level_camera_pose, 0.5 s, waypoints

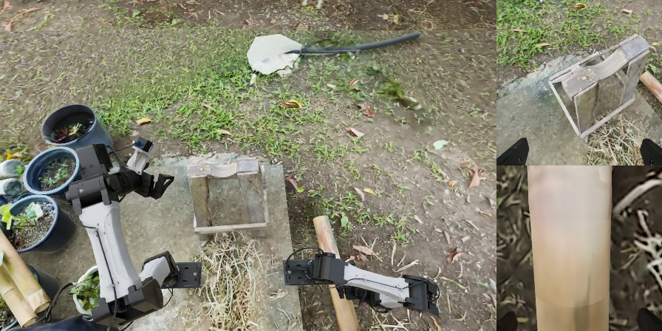R 467 1356 89, -15 95 28, 99 12 11, 95. L -267 669 347, 38 70 60, 87 -6 -49, 94. Camera 1483, 0 88 48, 100 0 0
R617839272485595528599512511095 L433667337538570560587494451094

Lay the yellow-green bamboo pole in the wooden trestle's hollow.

R616841272484594529598514511095 L433667337539570560587494451094
